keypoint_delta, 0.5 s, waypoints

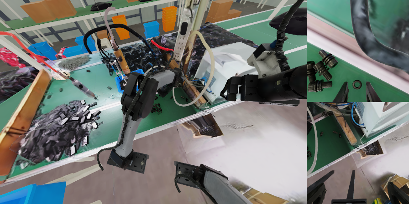R 261 248 167, 10 89 45, 98 -2 -18, 93. L 18 536 401, -28 92 27, 70 0 71, 28. Camera 550, -7 85 53, 100 8 0

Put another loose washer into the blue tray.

R500500500 L499503502501501500494499493
